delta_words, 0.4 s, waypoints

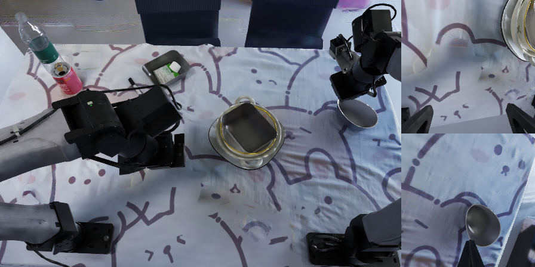R 362 601 432, 19 93 32, 93 -28 25, 0. L -96 572 232, 23 96 15, 97 -23 3, 91. Camera 737, -2 89 46, 100 2 0

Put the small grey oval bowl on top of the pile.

R down 14 near 6 tipnear 3 L left 1 up 2 near 1 ccw 1 tipright 1 open 1
